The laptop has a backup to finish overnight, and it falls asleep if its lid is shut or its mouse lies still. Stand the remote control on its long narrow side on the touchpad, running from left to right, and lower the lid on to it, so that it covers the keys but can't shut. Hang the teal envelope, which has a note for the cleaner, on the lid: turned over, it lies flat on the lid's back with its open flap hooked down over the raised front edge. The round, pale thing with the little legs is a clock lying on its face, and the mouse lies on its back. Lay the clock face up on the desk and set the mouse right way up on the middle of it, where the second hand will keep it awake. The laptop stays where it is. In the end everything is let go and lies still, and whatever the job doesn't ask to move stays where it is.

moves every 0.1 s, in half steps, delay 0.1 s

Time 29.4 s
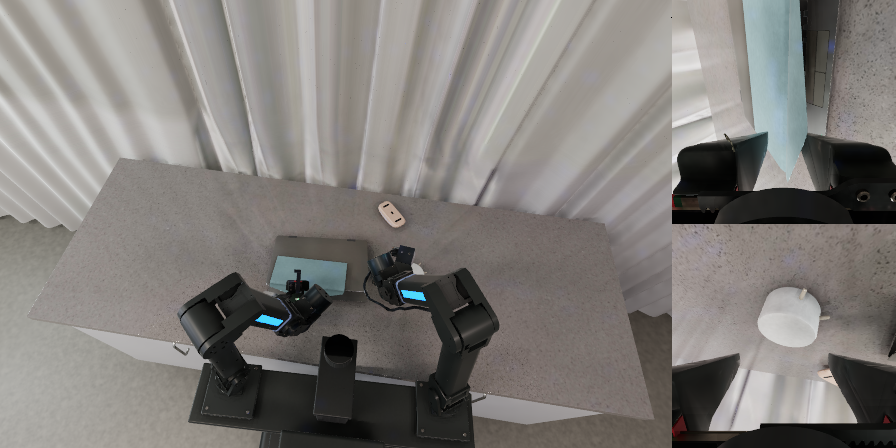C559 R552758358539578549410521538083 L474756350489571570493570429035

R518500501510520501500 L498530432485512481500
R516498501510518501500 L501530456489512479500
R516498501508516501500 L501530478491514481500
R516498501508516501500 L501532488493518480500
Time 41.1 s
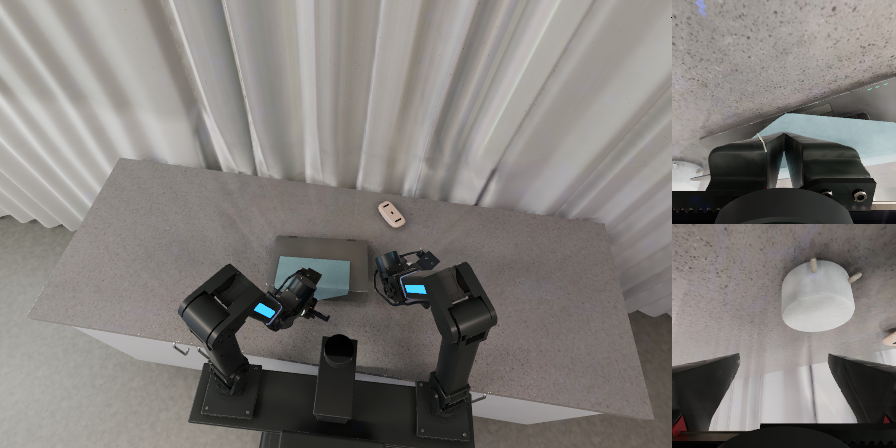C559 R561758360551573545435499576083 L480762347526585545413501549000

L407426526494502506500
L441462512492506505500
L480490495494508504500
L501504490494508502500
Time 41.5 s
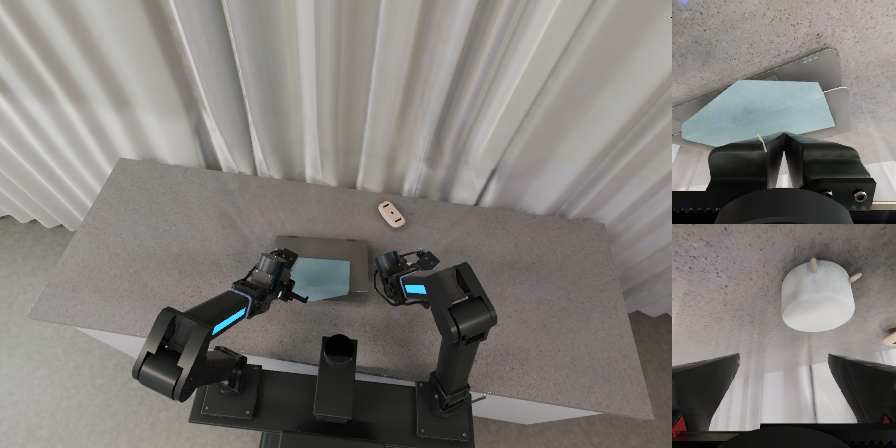C559 R561758360551573545435499576083 L466749352524586546411500546000

hold
hold
hold
hold
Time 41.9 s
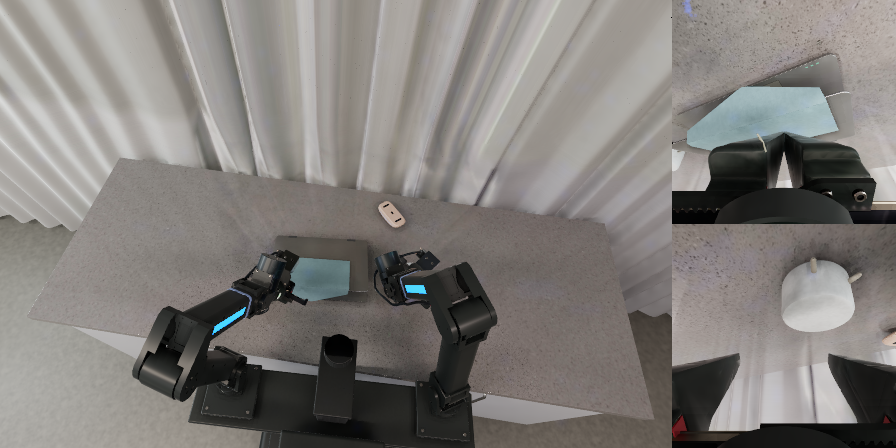C559 R561758360551573545435499576083 L466749351524587544412500548000

hold
hold
R478520503
R456540509502502498500
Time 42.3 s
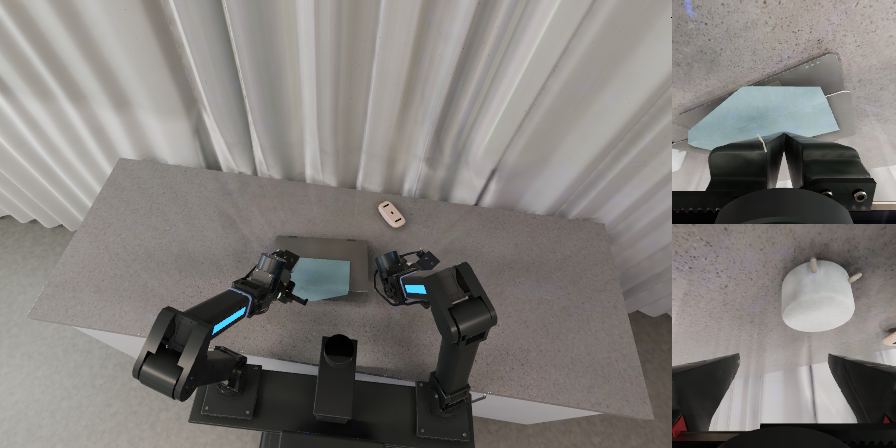C559 R560759360551573545435499576083 L466749351524587544413500549000

R443548510
R463554518
R488562525
R499550522
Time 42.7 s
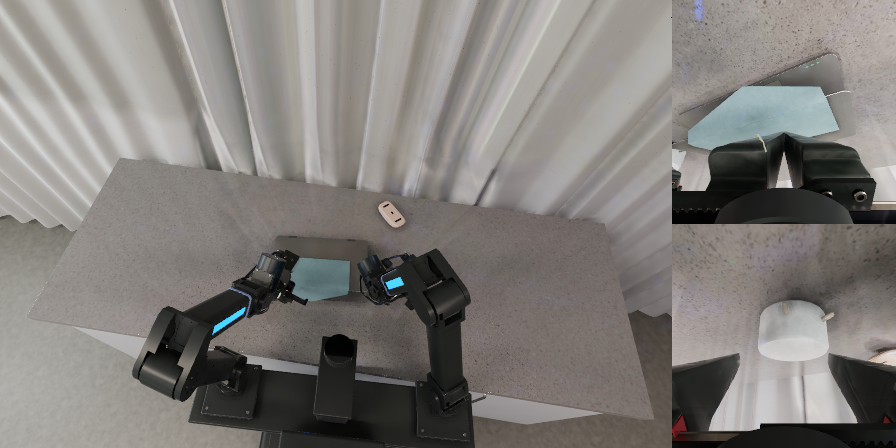C559 R552769362552573545435500576083 L466749351524587544413500549000

R520530529
R534518536
R538516536
R528516526
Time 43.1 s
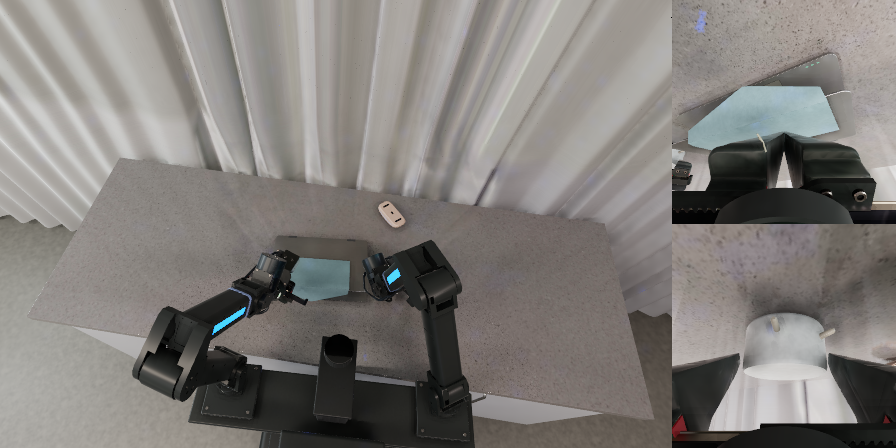C559 R558775368554572545437498578083 L466749351524587544413500549000

R513512515
R503506508
R496504502
R496504500498498500460
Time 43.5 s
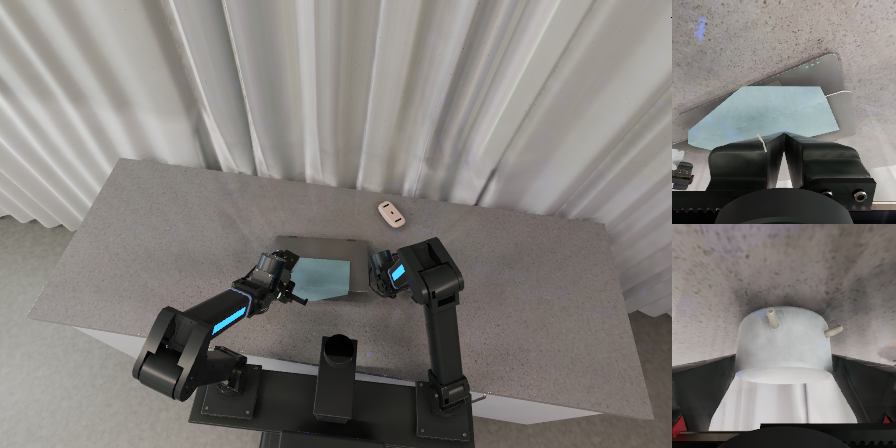C559 R560776370553572545436499577083 L466749351524587544413500549000

R496504500498498500460
R498504500498498500460
R498504498498498502460
R498504498498498502460
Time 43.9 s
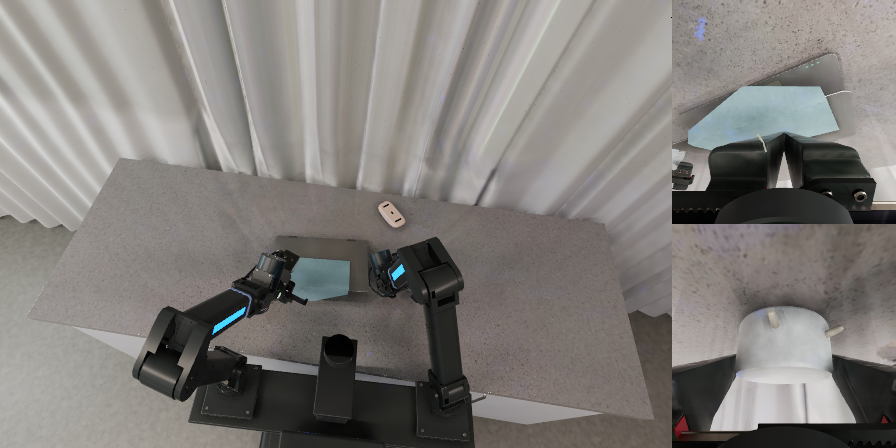C559 R560776371553572545436499577081 L466749351524587544413500549000

R498478498
R498450498
R500454500
R504476502
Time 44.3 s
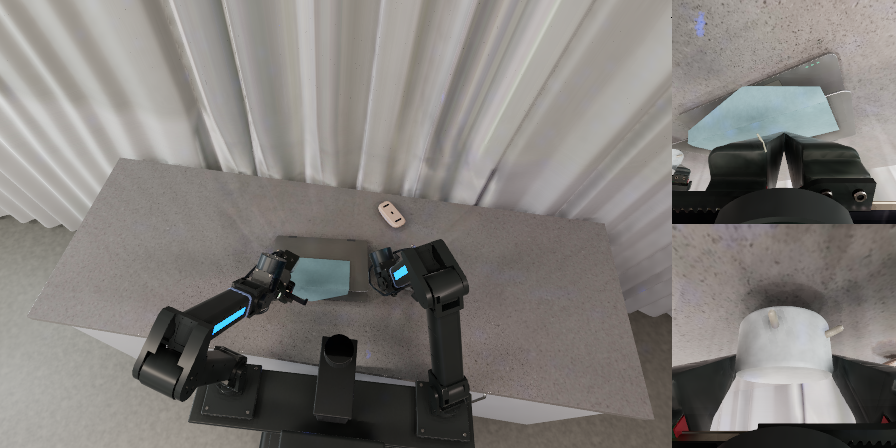C559 R559772370551574545435498576081 L466749351524587544413500549000

R506494500
R506494502
R506492502
R504492502
R504492502
R504492502
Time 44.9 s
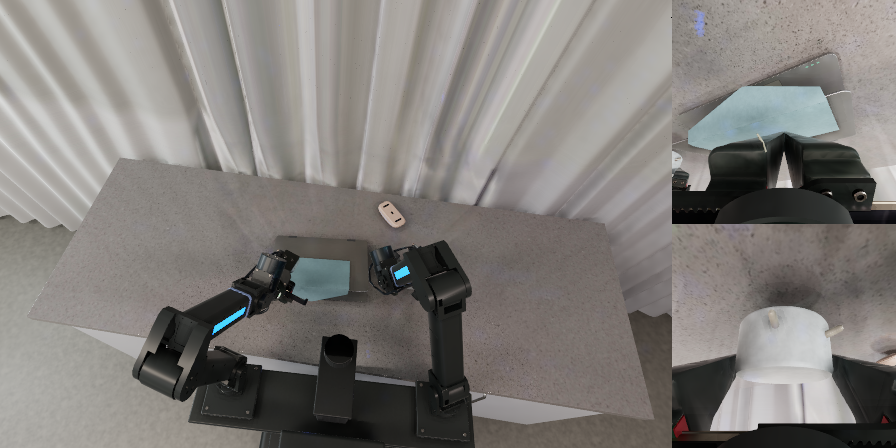C559 R559771370551574544435499576081 L466749351524587544413500549000

R504494502
hold
hold
hold
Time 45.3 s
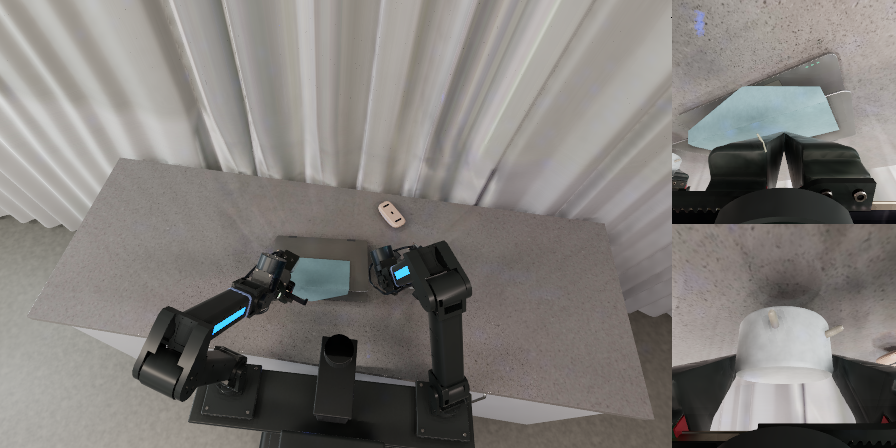C559 R560770370552573545435499576081 L466749351524587544413500549000

R482492507509500509490 L515496509493492486514
R465486514517498521490 L529490518484484475510
R449480521524496531490 L539488522478480467516
R443482522526496534490 L537488520474480468508
R441480520524496535490 L535490520472480468514
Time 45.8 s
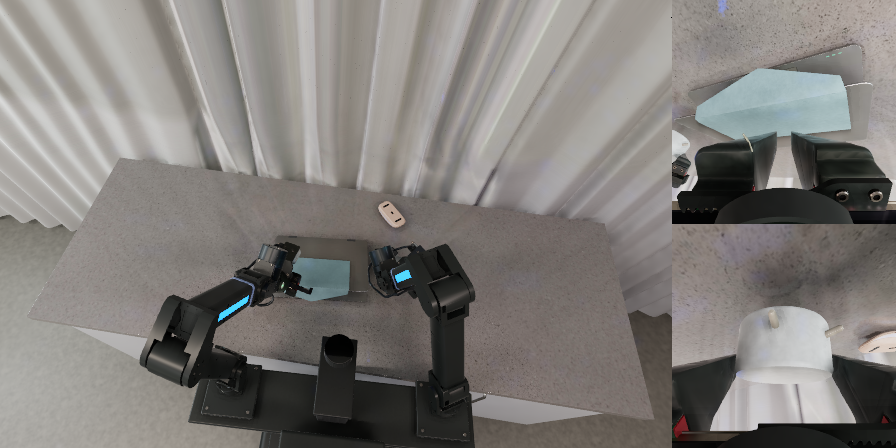C559 R553766373542573554436482575081 L472747356535586537410520539017

R441480520524496535490 L535490520472478468510
R441476520524494537490 L533488520472478468515
R441476520524494537490 L533488520472478468511
R441474520524494537490 L531488520470480468515
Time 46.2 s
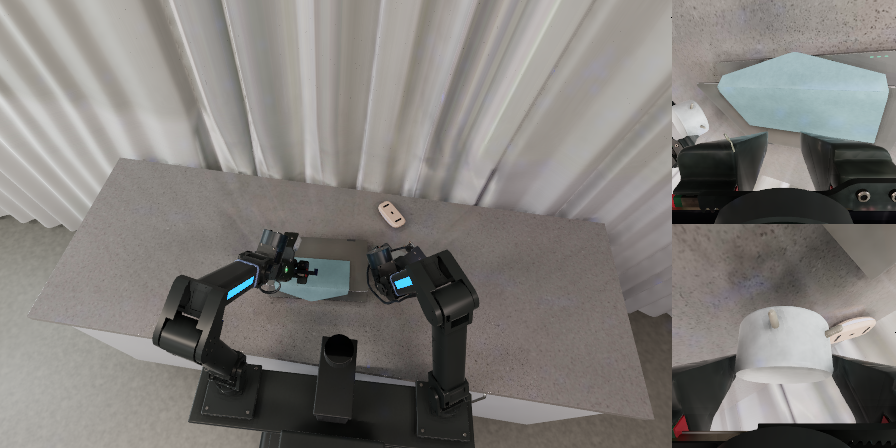C559 R544761375527571565440459569081 L479745360548583528412543522035

R441474520524494537490 L529488520470480470510
R441472520524494537490 L529486520468480470515
R439470520524494537490 L527486522468480472511
R439470520524494537490 L525486522466480472515
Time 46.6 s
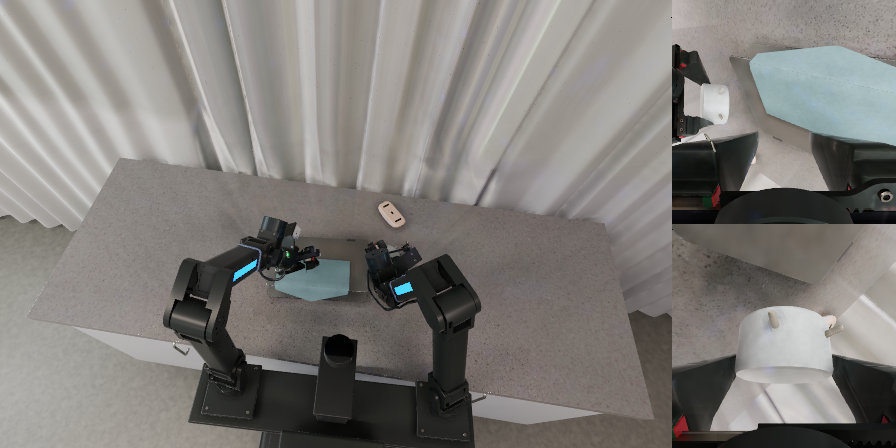C559 R535756378513564575449439561081 L484743365560577520421561502054

R439470520524494537490 L523486523466482472510
R439468520524492537490 L523486523464482472515
R439468518524492537490 L521486523464482472510
R439468518524492535490 L520484523464482472517
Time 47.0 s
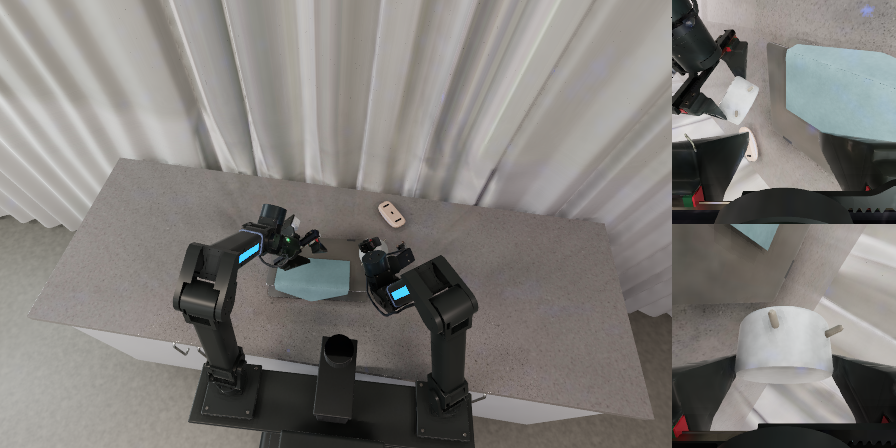C559 R527751380501556583460424551081 L488740370570570514432571483069

R439466520524492535490 L518484523464484472512
R439466518524492537490 L514484525462484474507
R439466518526492536490 L514486525462486474500
R439464516526490536490 L512486525462486474500
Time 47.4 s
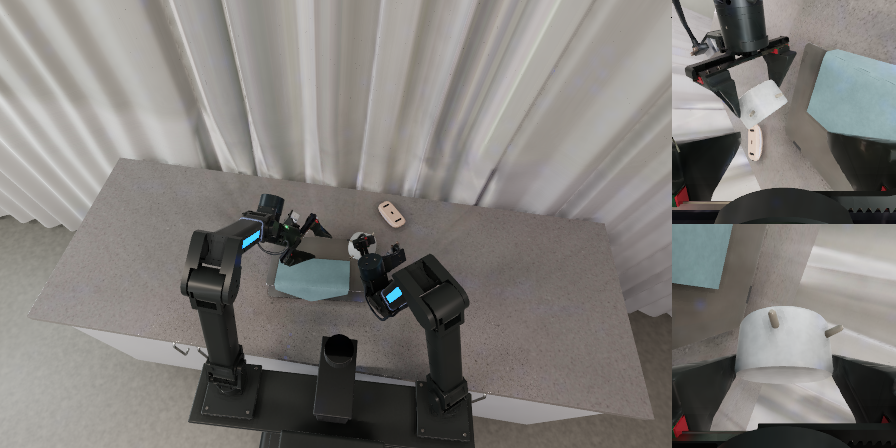C559 R518746383489541591477410538081 L492736376581558508449576459083

R439462514526490536490 L510484525460486474500
R439460512524490537490 L506484526460486474500
R441460510524488537490 L506484526460488473500
R460472507518490525490 L529504512473492482500
